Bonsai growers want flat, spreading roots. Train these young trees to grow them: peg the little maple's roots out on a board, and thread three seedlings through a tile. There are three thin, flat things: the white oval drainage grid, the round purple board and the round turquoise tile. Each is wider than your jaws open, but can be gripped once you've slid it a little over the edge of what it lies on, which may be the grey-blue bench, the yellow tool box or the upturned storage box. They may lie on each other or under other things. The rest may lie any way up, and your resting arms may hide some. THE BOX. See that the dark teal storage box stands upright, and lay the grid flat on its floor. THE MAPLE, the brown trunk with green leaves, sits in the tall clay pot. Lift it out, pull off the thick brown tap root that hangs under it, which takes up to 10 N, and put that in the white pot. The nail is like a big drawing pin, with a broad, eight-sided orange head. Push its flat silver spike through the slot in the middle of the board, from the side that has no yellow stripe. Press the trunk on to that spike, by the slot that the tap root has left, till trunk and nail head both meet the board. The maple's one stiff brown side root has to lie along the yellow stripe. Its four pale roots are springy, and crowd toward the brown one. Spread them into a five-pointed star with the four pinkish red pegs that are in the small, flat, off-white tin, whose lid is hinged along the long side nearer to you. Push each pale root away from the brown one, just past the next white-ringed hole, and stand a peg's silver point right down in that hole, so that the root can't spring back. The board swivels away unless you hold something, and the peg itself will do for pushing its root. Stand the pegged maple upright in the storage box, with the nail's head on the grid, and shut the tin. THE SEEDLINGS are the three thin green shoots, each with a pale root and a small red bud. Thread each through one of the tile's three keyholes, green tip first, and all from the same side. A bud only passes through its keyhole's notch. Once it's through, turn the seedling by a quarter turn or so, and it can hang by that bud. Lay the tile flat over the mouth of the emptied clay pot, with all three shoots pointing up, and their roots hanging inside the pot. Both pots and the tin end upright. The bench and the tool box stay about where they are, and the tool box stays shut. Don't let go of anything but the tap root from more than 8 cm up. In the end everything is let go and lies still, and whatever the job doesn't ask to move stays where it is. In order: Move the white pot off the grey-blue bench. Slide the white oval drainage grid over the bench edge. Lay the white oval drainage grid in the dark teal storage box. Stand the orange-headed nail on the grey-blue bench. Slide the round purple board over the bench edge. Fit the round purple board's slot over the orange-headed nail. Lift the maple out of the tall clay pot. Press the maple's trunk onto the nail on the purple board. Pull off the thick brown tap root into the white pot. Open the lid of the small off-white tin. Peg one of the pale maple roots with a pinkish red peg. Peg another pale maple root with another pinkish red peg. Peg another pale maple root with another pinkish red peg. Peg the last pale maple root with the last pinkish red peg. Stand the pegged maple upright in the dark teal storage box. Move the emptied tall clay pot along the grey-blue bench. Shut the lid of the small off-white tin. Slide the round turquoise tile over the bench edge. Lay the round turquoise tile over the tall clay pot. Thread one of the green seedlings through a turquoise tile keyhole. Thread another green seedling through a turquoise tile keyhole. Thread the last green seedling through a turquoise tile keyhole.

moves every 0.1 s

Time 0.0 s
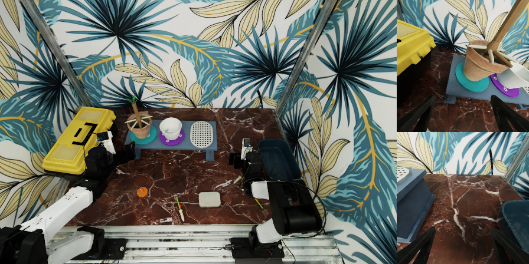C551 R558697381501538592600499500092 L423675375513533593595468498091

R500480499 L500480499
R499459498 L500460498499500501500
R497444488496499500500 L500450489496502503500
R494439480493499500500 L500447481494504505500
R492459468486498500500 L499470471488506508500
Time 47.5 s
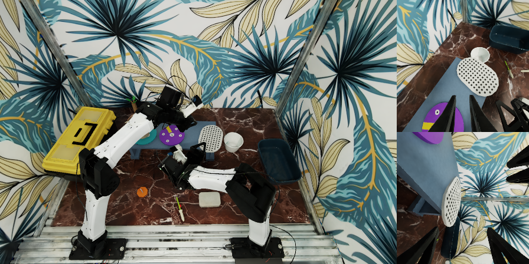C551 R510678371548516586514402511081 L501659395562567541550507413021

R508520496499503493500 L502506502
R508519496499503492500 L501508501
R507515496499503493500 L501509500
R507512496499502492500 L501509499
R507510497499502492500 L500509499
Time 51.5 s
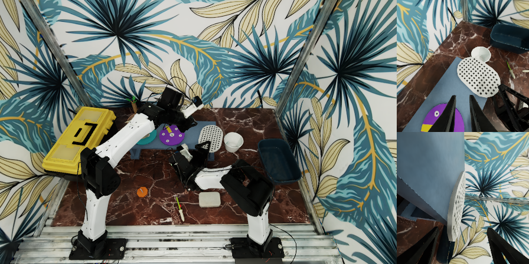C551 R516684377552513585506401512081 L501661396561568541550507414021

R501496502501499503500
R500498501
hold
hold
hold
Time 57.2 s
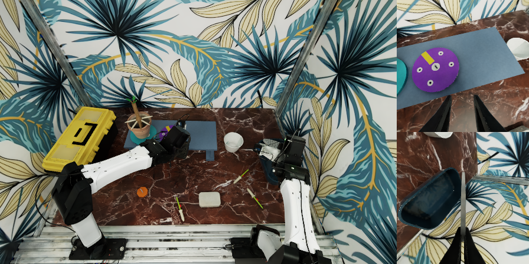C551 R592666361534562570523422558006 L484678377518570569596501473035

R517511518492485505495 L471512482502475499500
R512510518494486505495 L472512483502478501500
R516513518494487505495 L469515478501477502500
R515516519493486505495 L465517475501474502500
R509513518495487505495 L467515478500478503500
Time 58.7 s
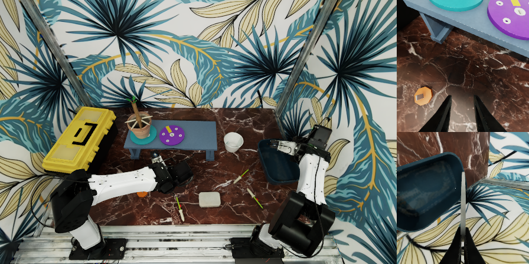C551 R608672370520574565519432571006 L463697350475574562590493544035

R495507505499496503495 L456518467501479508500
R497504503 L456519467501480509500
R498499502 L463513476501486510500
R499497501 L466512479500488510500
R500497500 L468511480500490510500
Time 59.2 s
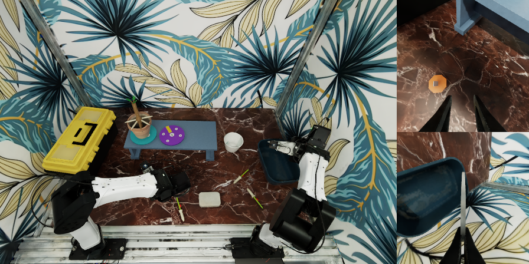C551 R607673371516575565519433572006 L455701342465575556579491561035

R501498500 L467513478499492511500
L468513478498493512500
L471510481498494511500
L474508484498495511500
L474507484497496511500
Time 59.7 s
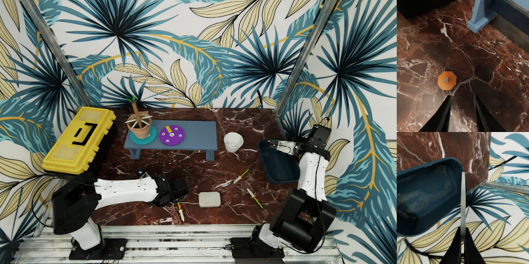C551 R607673371517574565519433572006 L451705337461575553573490568035

L474507484497497512500
L474507484497497512500
L474507484497497512500
L476505487497498512500
L477504489497500513500
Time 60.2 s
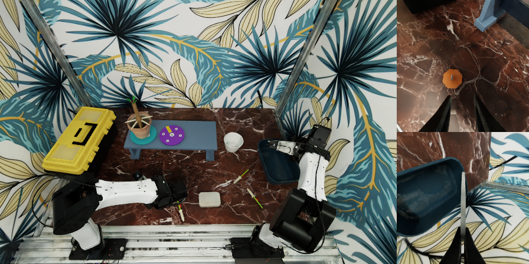C551 R607673371517574565519433572006 L449706335459575551569489571035

L478503490497501513500
L478503491497501513500
L479502491497501513500
L479502492497501513500
L481501493497501512500
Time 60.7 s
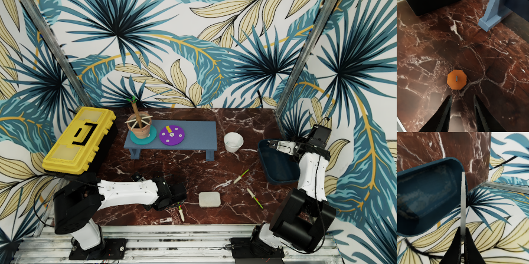C551 R607673371517574565519433572006 L447708333455575550570494572035

L486498496498501509500
L491496499500501506500
L495496500501501503500
L498498501
hold
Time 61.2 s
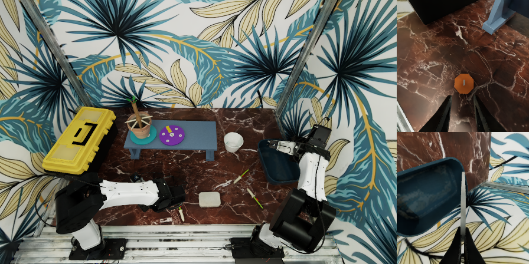C551 R607673371517574565519433572006 L444707332451572549570500571035

hold
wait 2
R500512500
R500523500
R500533500
R500536499
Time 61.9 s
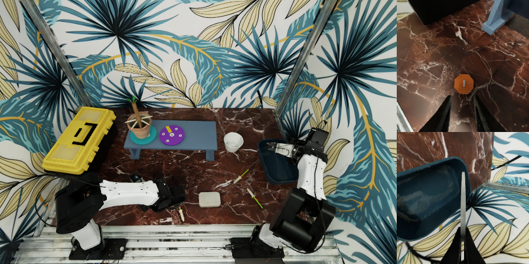C551 R607678371516575564519434573006 L444707332451572549571500571035

R501530500
R502519502
R502515503
R501515502
R500517501
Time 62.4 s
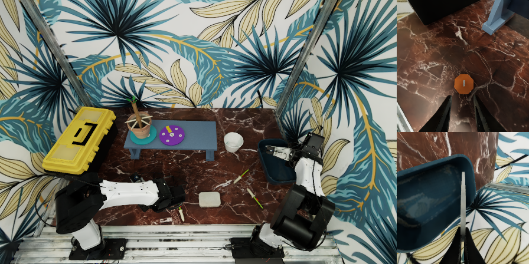C551 R607684371517574565519433572006 L444707332451572549571500571035

R499519499
R500516499
R500516499
R500516499
R499517499
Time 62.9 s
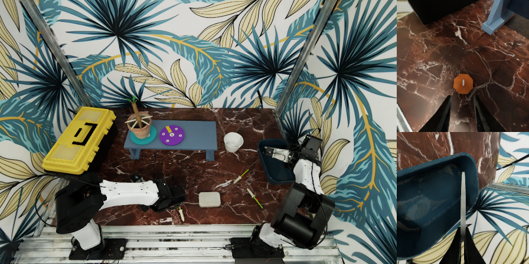C551 R607687371517574565518433572006 L444707332451572550571499571035

R499514498
R499511499
R499509499
R499509498
R499510498
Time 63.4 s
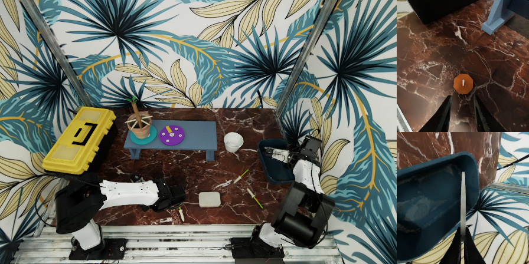C551 R608688372517574565518432571006 L444707332451572550571499571035

R498510498
R499509498
R499505499
hold
hold
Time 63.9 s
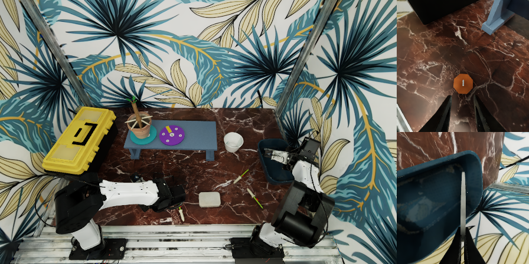C551 R608690371517574565519433572006 L444707332451572550571499571035

hold
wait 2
R500500499500501500514
R500500499500501500511
R500500499500501500509
hold
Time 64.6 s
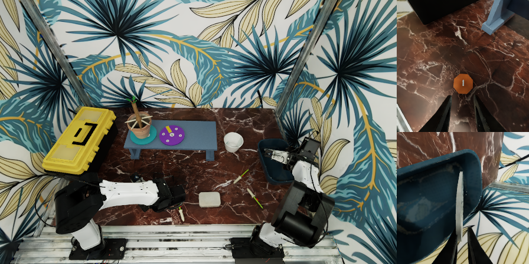C551 R608690371518574565519433571017 L444707332451572550571499571035

R499501498
R499501498
R498504495496500501505
R497507491492500502505
R496511488489500503508
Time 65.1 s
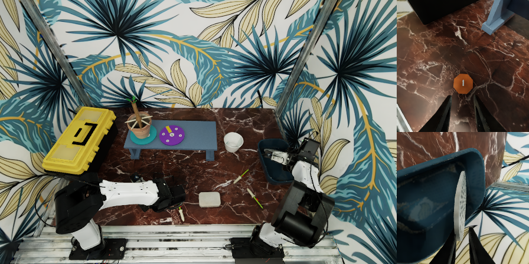C551 R608692369518576562521435574022 L444707332451572550571499571035

R496513487487499503505
R497513488486499503506
R497515489485498503500
R497517489485498504506
R496518489485498504505
